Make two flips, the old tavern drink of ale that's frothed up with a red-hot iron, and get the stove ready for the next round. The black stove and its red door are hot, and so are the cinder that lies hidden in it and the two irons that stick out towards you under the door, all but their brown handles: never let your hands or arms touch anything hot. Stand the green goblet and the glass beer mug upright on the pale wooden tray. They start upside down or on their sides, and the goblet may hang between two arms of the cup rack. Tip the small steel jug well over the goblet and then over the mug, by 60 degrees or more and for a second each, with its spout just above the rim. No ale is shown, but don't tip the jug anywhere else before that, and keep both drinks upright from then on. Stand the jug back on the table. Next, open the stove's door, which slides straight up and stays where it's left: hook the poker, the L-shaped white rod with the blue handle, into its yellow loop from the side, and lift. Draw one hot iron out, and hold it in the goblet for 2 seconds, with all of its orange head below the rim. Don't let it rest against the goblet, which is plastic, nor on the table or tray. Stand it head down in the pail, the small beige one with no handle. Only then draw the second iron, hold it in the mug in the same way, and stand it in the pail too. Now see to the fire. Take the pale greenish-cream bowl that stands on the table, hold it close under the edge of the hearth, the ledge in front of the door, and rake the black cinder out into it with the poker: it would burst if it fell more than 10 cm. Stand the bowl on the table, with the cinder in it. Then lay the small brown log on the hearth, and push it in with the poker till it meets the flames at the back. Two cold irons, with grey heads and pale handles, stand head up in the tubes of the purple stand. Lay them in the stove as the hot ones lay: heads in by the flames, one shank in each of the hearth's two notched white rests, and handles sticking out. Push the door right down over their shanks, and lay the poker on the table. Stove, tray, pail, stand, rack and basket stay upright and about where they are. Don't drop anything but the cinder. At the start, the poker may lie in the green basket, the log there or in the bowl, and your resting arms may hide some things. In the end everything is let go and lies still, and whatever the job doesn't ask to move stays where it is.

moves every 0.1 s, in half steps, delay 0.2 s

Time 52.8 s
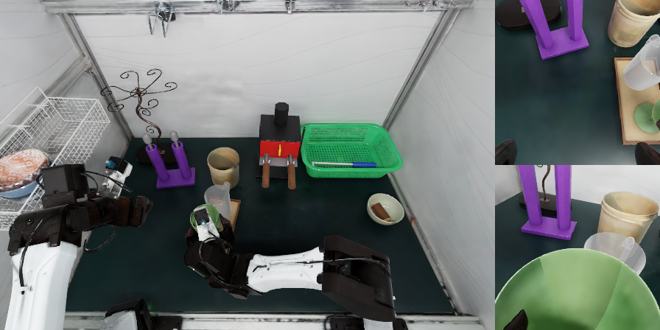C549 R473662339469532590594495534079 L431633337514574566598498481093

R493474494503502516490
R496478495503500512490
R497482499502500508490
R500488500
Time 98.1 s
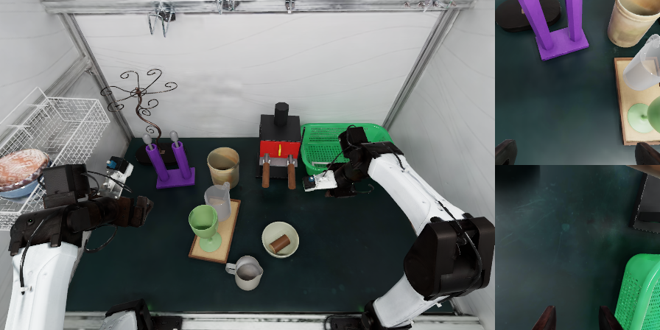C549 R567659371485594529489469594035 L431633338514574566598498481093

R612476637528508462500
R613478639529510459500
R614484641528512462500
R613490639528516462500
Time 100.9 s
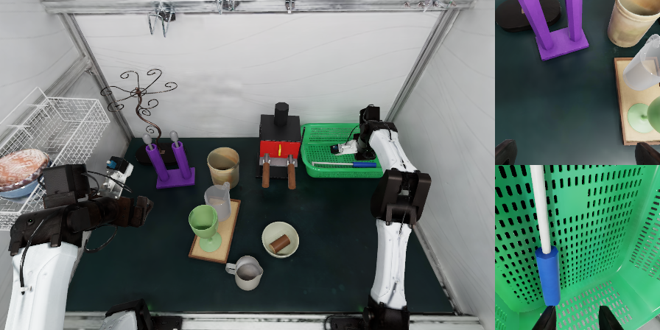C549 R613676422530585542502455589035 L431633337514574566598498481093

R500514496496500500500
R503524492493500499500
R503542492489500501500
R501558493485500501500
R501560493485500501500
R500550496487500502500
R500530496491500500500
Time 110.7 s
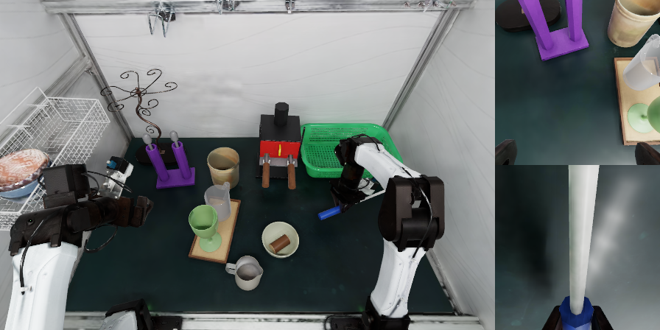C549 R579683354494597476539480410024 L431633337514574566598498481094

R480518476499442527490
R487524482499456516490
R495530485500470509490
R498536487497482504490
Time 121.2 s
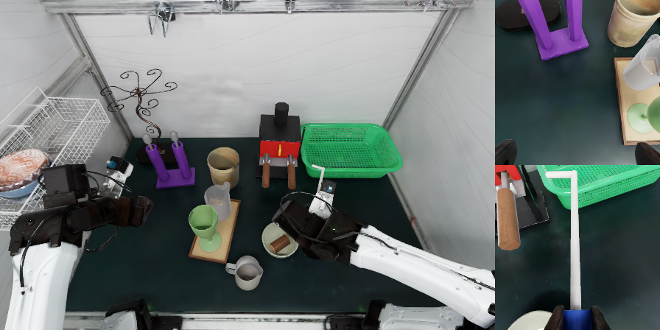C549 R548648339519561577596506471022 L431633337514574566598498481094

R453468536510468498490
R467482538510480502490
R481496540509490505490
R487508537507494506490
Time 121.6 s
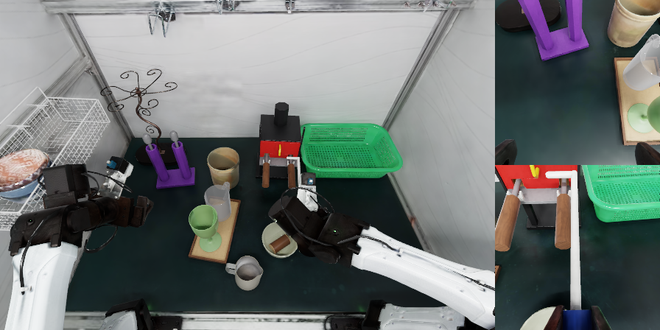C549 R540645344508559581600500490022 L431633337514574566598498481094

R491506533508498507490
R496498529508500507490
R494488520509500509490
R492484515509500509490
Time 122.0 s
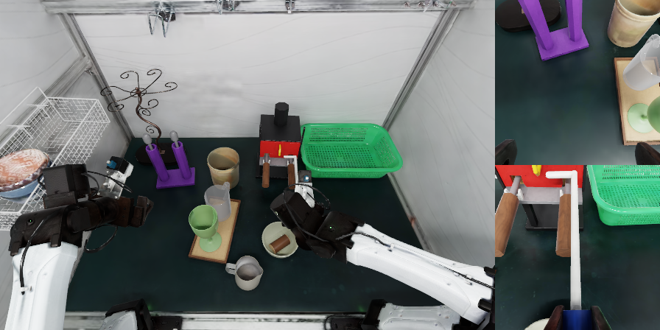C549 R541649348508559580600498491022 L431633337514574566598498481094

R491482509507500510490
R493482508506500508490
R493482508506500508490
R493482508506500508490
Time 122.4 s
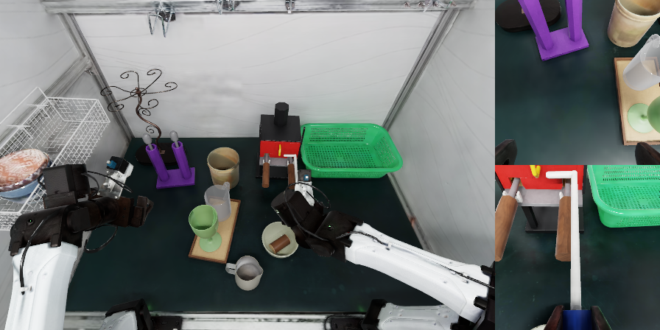C549 R540649349508558581600498491022 L431633337514574566598498481094

R494484507506500508490
R495486504505502506490
R497488504
R500490500
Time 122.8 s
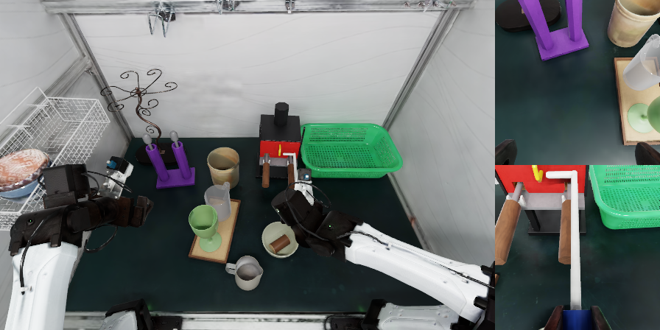C549 R540649350507557582600501491022 L431633337514574566598498481094

R500490500
R500492500
R500492500
R501492502
R501492502
R501492502
R500494500
R502496499
hold
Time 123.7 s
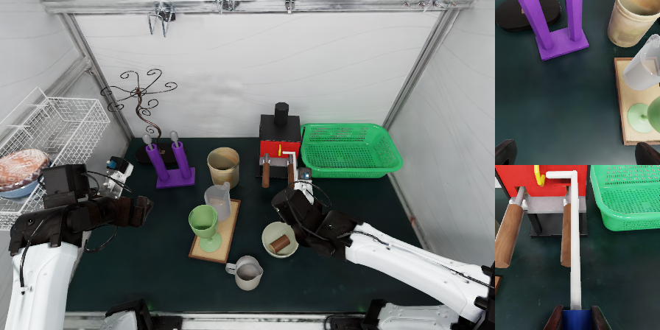C549 R539648350506557582600502491022 L431633337514574566598498481094

hold
hold
hold
hold
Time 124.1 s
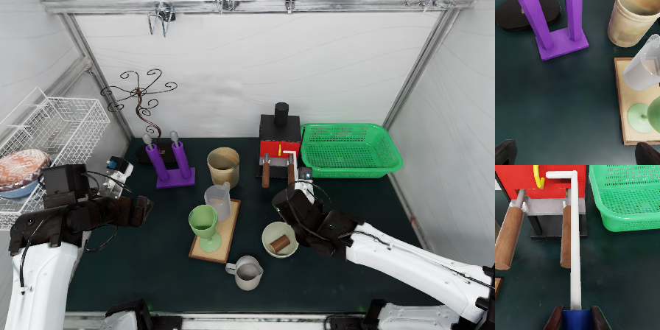C549 R540647350506556582600502491022 L431633337514574566598498481094

R495500509502500499490
R492498520504500503490
R484502517502500499490
R475510512498500496490
R468516507497500495490
R466516503497500495490
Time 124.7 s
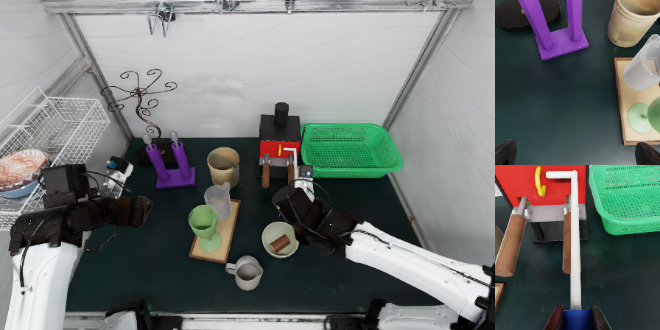C549 R538646352507555583599504489022 L431633337514574566598498481094

R464516499496498495490
R462516500496494497490
R466516498495492498490
R469516495496490500490
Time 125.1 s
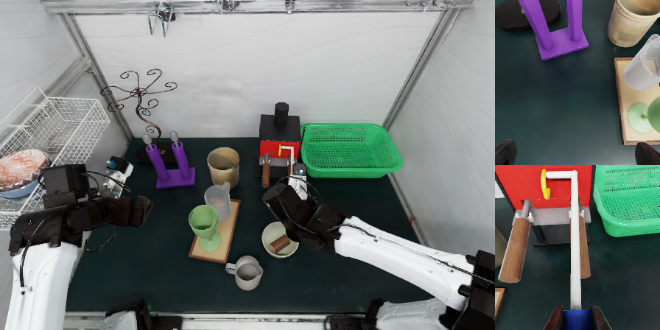C549 R536646353510554583599502486022 L431633337514574566598498481094

R471516494494490501490
R471516494494488501490
R471516494494488501490
R471516494494488501490
R471516494494488501490
R475514494494490501490
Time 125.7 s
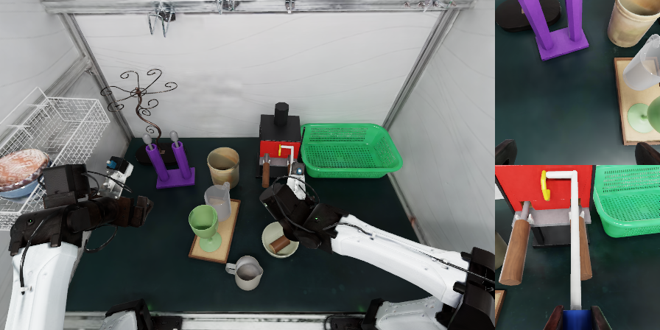C549 R536646353511554584599501486022 L431633337514574566598498481094

R475514494494490501490
R478512495495488503490
R478510495495488503490
R480510494495488503490
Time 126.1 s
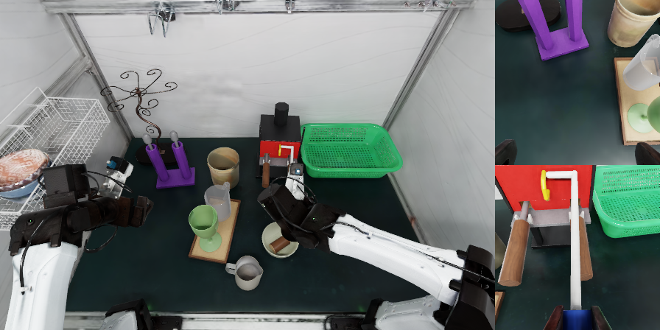C549 R535646353512553584599501485022 L431633337514574566598498481094

R480510494495488503490
R488510493495486503490
R495512494495484503490
R507512492495484503490
R521512492494484501490
R529510491494488501490
R535510490495494498490
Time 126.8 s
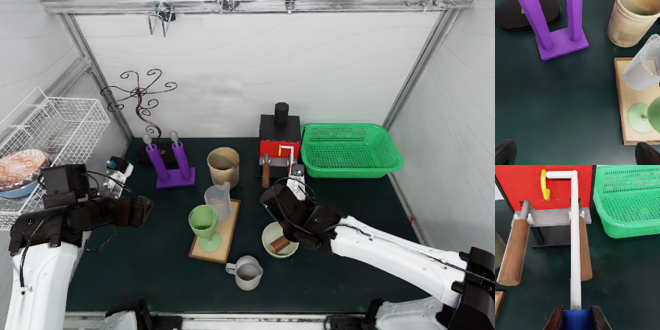C549 R536647353509553584599502488022 L431633337514574566598498481094

R547498500501508497490
R555494505504518494490
R558498506505520491490
R559498507505520491490
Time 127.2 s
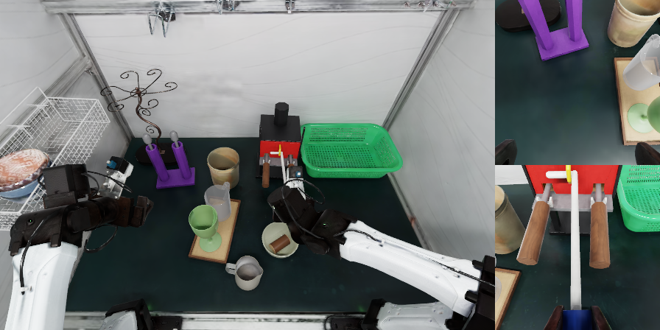C549 R533649351497558581600506500022 L431633337514574566598498481094

R559498507505522491490
R559498507505522491490
R554498506505520491490
R546498504506518493490
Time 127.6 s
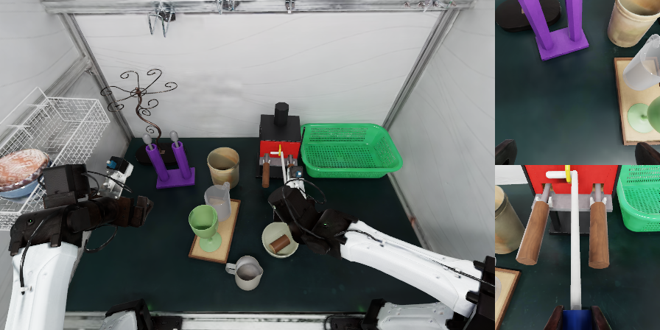C549 R534649351498558581600505499022 L431633337514574566598498481094

R533496504506514493490
R521494503505510496490
R511494504504508498490
R506494504504504500490
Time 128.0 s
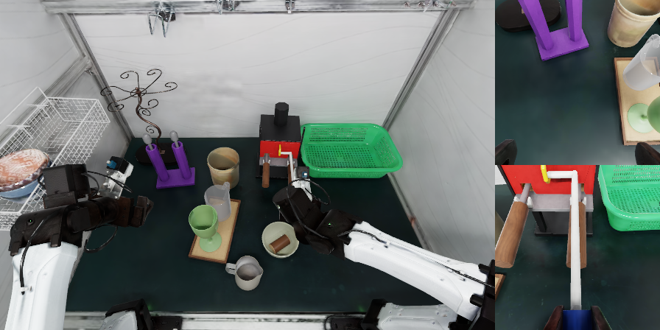C549 R539649351504557582600501494022 L431633337514574566598498481094

R501496502
R499496503
R496496502
R495498503
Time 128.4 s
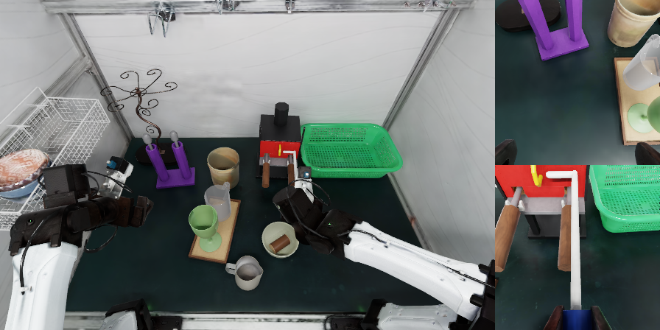C549 R540649351507556582600500491022 L431633337514574566598498481094

R496498502
R496498502
hold
hold
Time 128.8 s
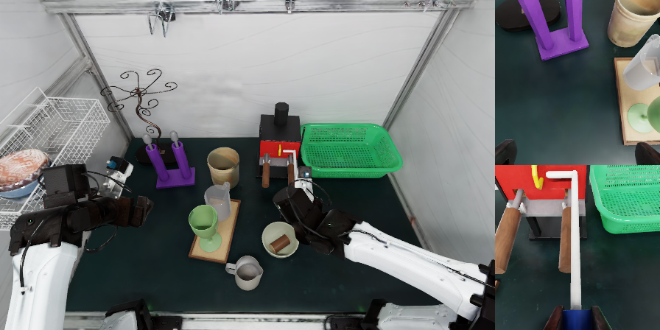C549 R540648352506556583600501491022 L431633337514574566598498481094

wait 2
R495500498497500499490
R490498498
R484498499
R479496501
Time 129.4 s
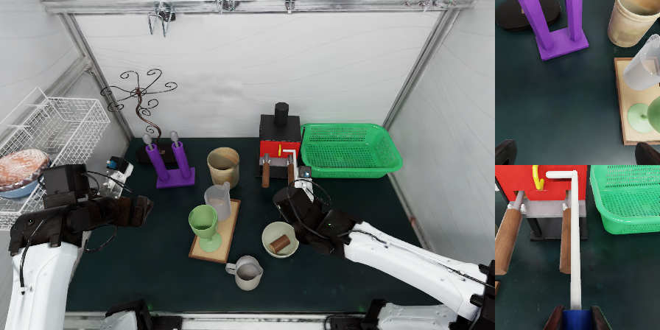C549 R540648352506556583600501491022 L431633337514574566598498481094

R472498502
R471500499
R471500499
R473498499
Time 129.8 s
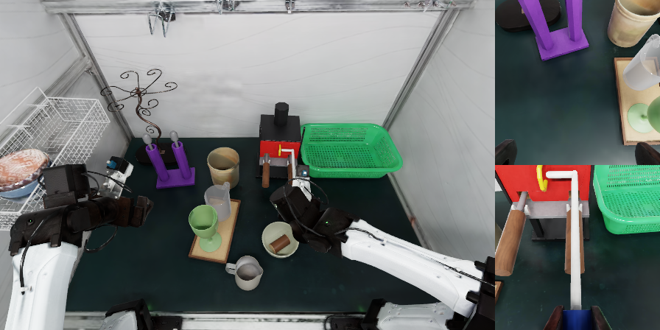C549 R537648352506556583600502491022 L431633337514574566598498481094

R471498500
R474500501498500501490
R480502501
R487502500
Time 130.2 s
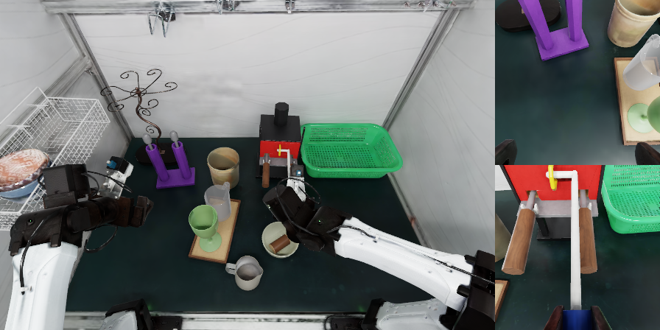C549 R534648352506556582600502492022 L431633337514574566598498481094

R488500499
R488500499
R488500499
R490502498
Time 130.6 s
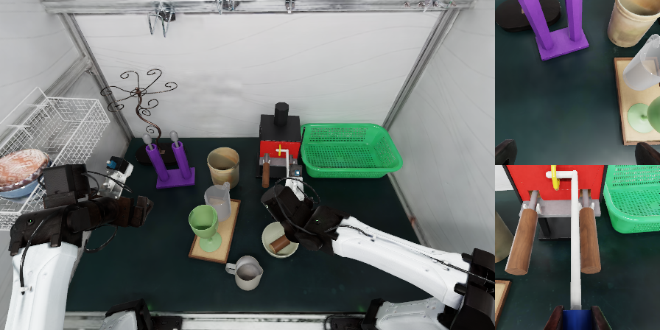C549 R534648352506556582600503491022 L431633337514574566598498481094

R495502498
hold
hold
hold
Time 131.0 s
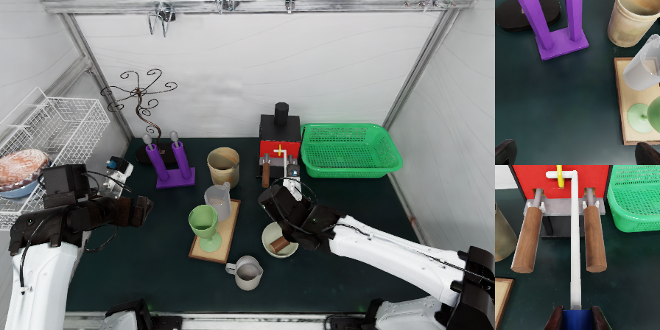C549 R532648352505557582600502492022 L431633337514574566598498481094

hold
R502492499501502497490
R502482499
R499468503505506497490
R498460505511510499490
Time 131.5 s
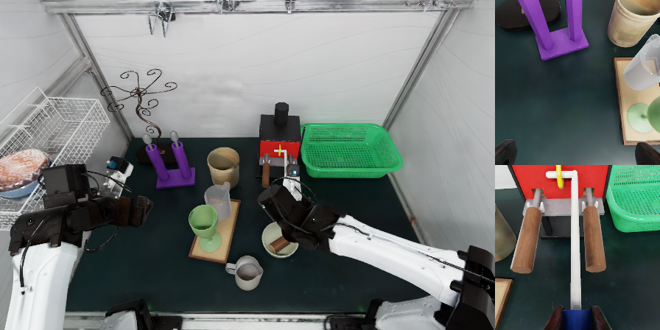C549 R532647352506557582600502491022 L431633337514574566598498481094

R494450510517512503490
R489432514521514508490
R489418514522512509490
R490406516523510511490
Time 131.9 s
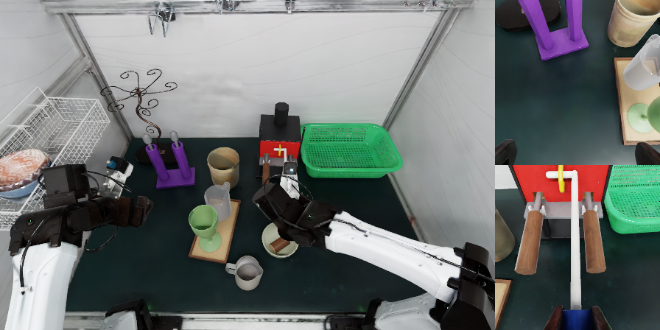C549 R531646352510557581599498489022 L431633337514574566598498481094

R492398515524508513490
R492396515524506513490
R493398514524506513490
R495400513523506511490
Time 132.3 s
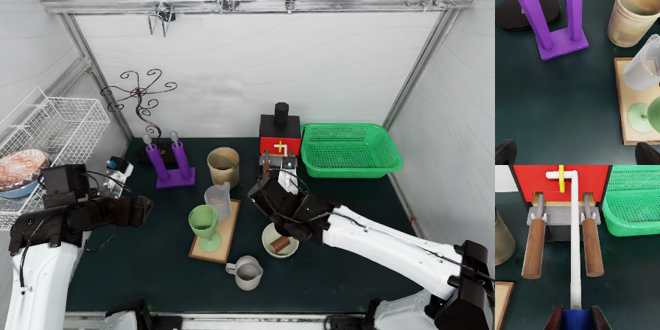C549 R530639352511557581599498488022 L431633337514574566598498481094

R495400513523506511490
R494400512522506509490
R493404512524506513490
R493410514525506515490
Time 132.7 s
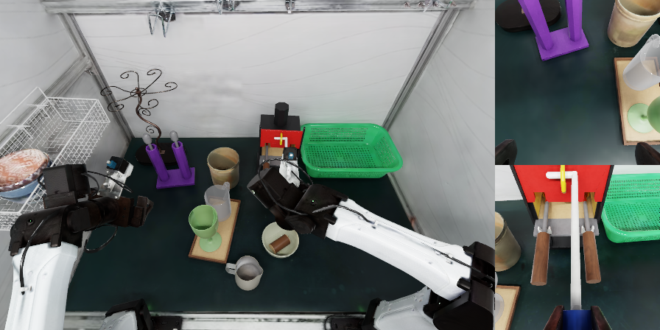C549 R530631352511557581599498488022 L431633337514574566598498481094

R495426513522508514490
R495434513522508514490
R496436515525506515490
R496438515526506517490
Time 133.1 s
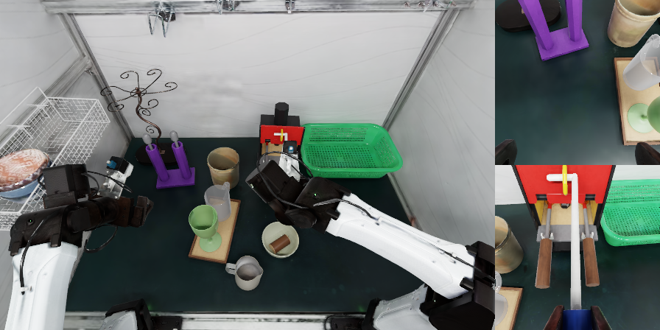C549 R530628352511557581599497488022 L431633337514574566598498481094

R496438515526506517490
R496438515526506517490
R496438515526506517490
R496440515526506517490
R495454513519502517490
R493468512515496517490
R500496509510494515490
R507520506502492514490
R509526505500494513490
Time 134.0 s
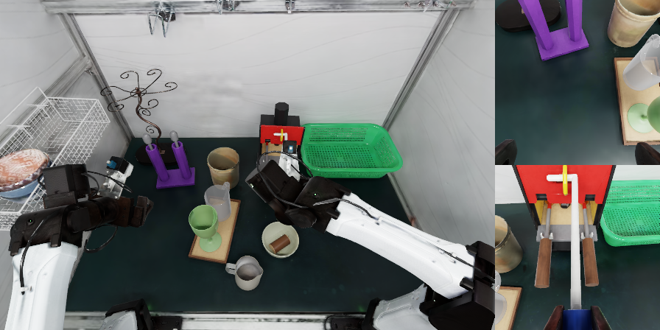C549 R530628352511556582599497489022 L431633337514574566598498481094

R511530504497496508490
R506526504494498505490
R504524503494498505490
R504524503493498503490
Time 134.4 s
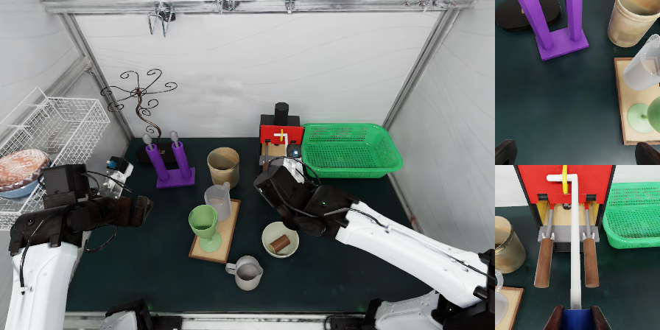C549 R531629351507554584600500492022 L431633337514574566598498481094

R504524503493500503490
R504524503493500503490
R504522503493500503490
R504522503493498503490
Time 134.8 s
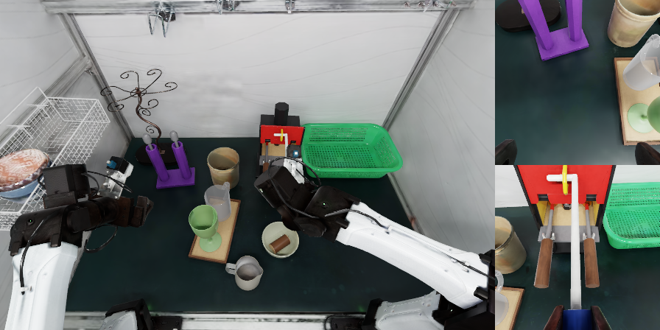C549 R531629351507554584600500492022 L431633337514574566598498481094

R503522501492498502490
R502520499493498499490
R499520498492498497490
R498520496491498495490
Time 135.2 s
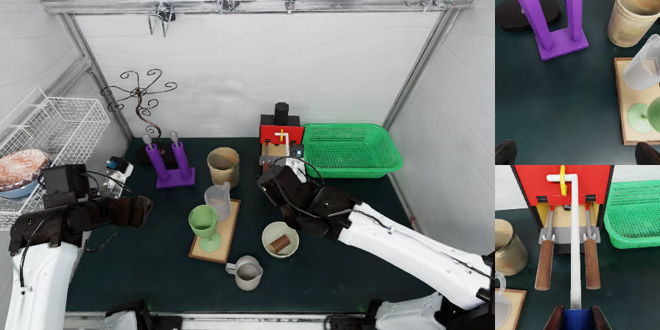C549 R532630352505554584600503491022 L431633337514574566598498481094

R498520496493498494490
R499518494493498494490
R497518495493498494490
R497518495493498494490
R497518495493498494490
R498518496494498496490
R498516496494498496490
R498516496494498496490
R498512496494498496490
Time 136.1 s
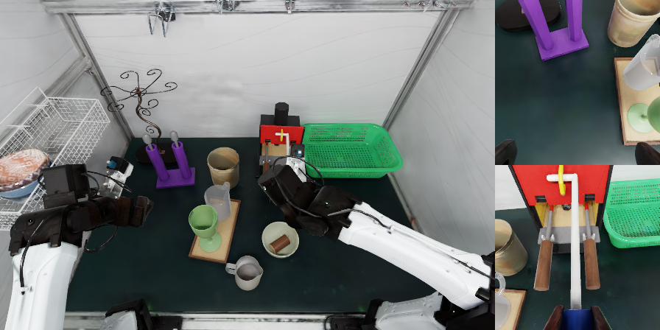C549 R532630352506555583600503491022 L431633337514574566598498481094

R498508496
hold
hold
hold
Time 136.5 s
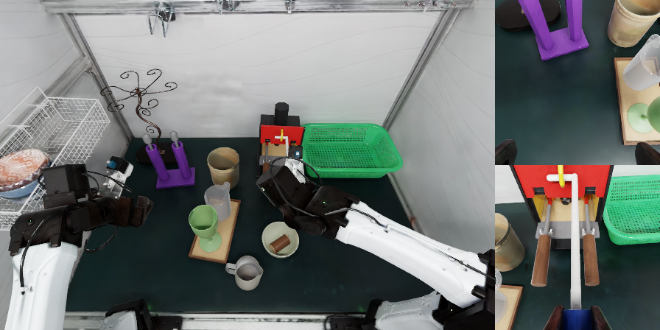C549 R532632352506557582600501491022 L431633337514574566598498481094

R507496497497496499490
R514494496496494497490
R524490495497494499490
R536488496500496500490
R544490495
R546492494
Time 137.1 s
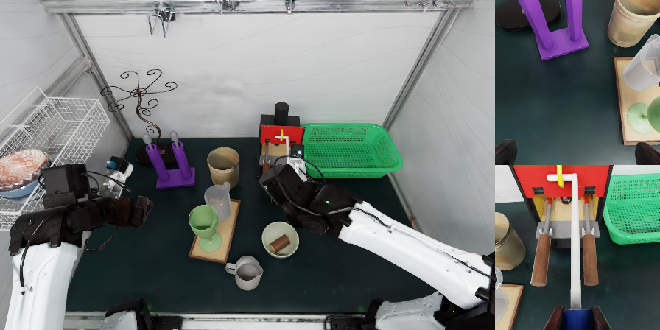C549 R534631352505558581600502492022 L431633337514574566598498481094

R541492494
R538490495504500498490
R523488498
R511490499
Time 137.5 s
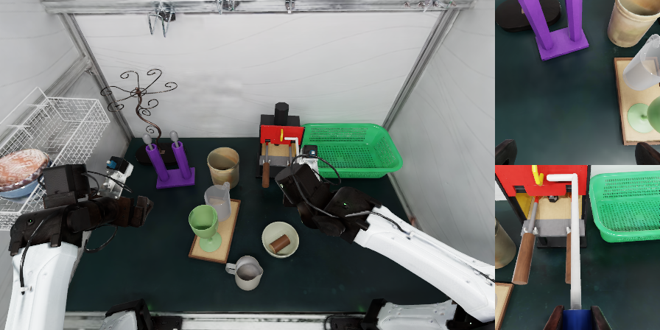C549 R541631351506559581600502491022 L431633337514574566598498481094

R506494499
R506494499
R506494499
R506494499
R504494500
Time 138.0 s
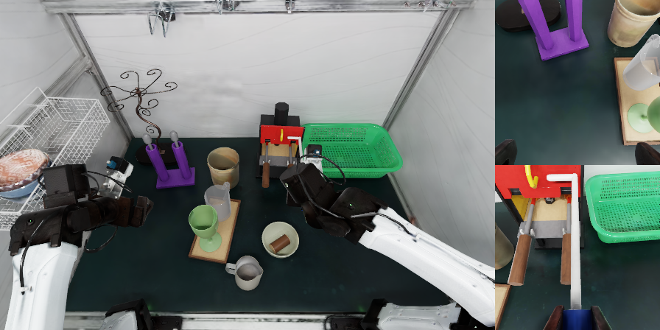C549 R542631351506558581600502492022 L431633337514574566598498481094

R503492501
R499494503
R500494504
R499496503
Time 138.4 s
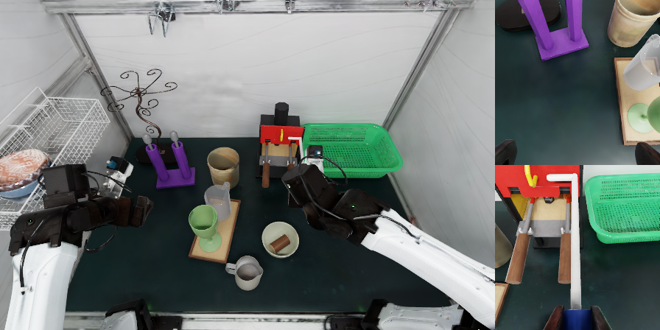C549 R542630351506558581600501492022 L431633337514574566598498481094

R501498502
hold
hold
R508502485502504499490 L508500507503510501500
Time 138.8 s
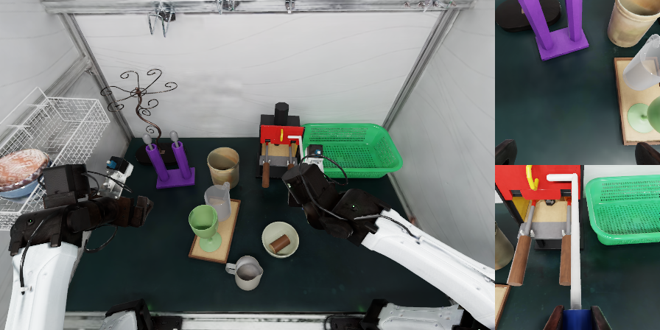C549 R542630351505557582600502492022 L431633337514574566598498481094

R513506472501510497490 L516498515506518504500
R512504450501508497490 L533498527513534509500
R504502434500506500490 L543496535518544514500
R502512430494498496490 L562498546525560519461
R508520437488492493490 L570496555531568523461
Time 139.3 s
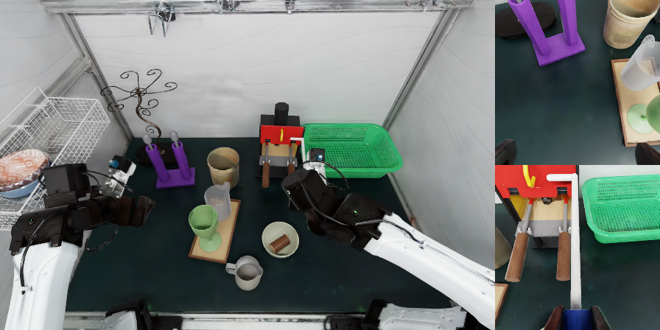C549 R542630346506556582600502492022 L434633339519571568595503470094

R537526452480486490490 L579496560536574525479
R559528461474482488490 L583494562542576527500
R592524470472482493490 L586492563547576529500
R613522477471484494490 L587486563551574529500
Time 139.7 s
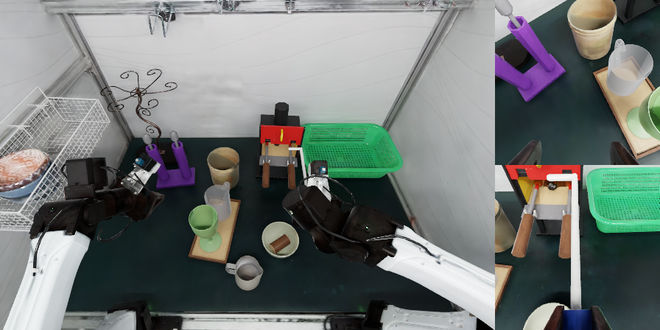C549 R546631338503560580600500496022 L445635346535567566579517441055

R617522484476488496490 L589484562555572527500
R603520489481488498490 L589484562559570527500
R589520491485490501490 L590484559563568525500
R582518494489494501490 L594482557565566525500
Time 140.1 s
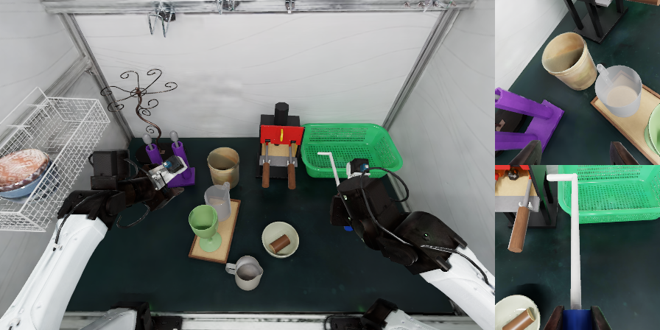C549 R570631337507566575600501491022 L458635354551558564549541424055

R576514497492496502490 L595480555568564523500
R577512499496500502490 L597478551570562522500
R570508502499502503490 L600480548573560518500
R560506505502500504490 L600484543574558516500
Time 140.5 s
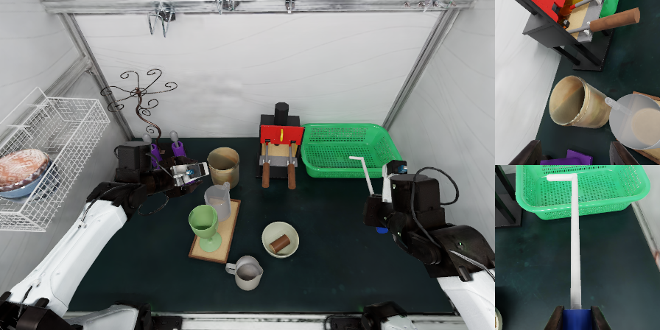C549 R590633335515568571598499480022 L472636362565547560518567428055

R537502504502498504490 L602490538575556513500
R520500504503498505490 L604498532577554512500
R499498507503494505490 L606510523576552510500
R489500510503492505490 L603520517575550509500
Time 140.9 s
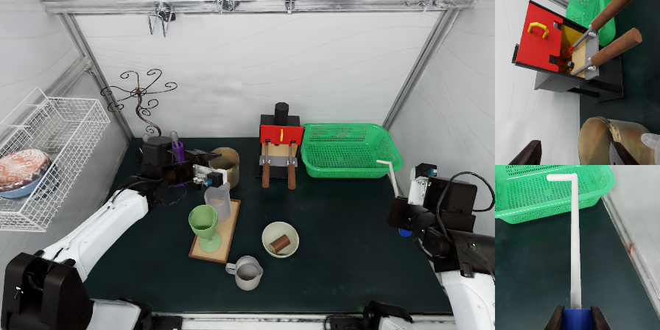C549 R602634334523569569595499470022 L487637368578534553494587452055

R489500510503492505490 L591532510565544507500
R489500510502492504490 L578540505558538506500
R488498508502492504490 L555544500545528507500
R488498508502494504490 L541544498537522507500
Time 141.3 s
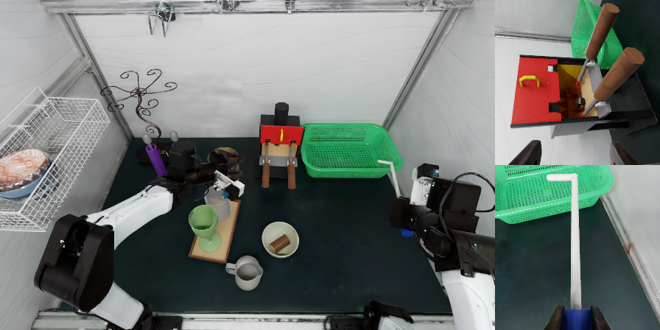C549 R602634334522569569596499471022 L501645372587524542482597482055

R490498507502494504490 L525542497528514507500
R494498505 L515542499521510508500
R495498504 L510540498510508506500
L507534497503506505500
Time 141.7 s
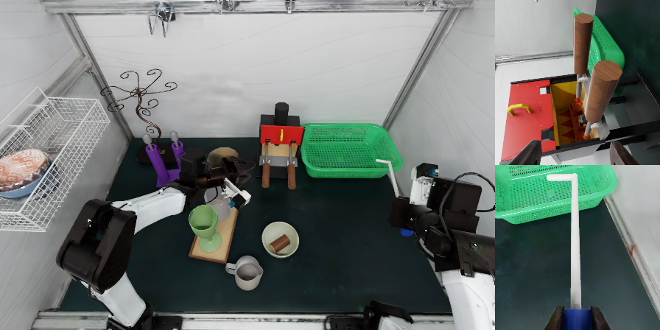C549 R601633334519568571596501474022 L506652372590522539477597498055

L506526495
L504520494
L504518494
L504518494
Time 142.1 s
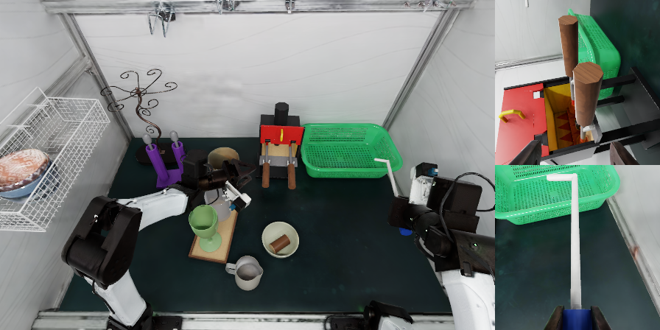C549 R600633335518568571597501474022 L506654373590523538475597500055

L504518494
L504518494
L504516494
L503512496
L503506496
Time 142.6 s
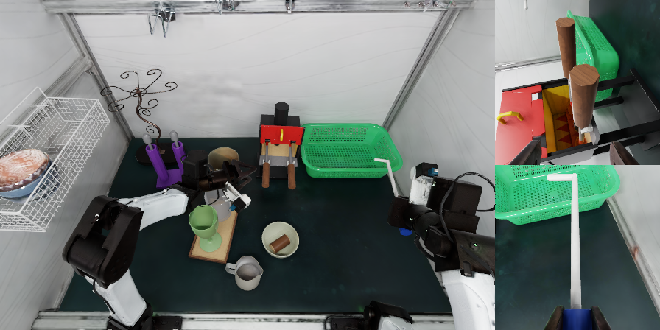C549 R600633335518568571597501474022 L506655372590523537475597499055

hold
hold
hold
hold
